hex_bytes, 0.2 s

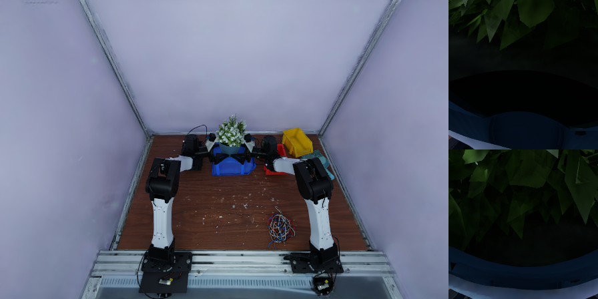R 49 735 615, -94 13 32, 32 2 95, 90. L -12 740 620, 94 15 29, 30 -4 -95, 91. Camera 881, -1 77 64, 100 1 0

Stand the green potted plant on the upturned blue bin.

80F8067D97FB8057FB0008017F87D88127FA7FE000
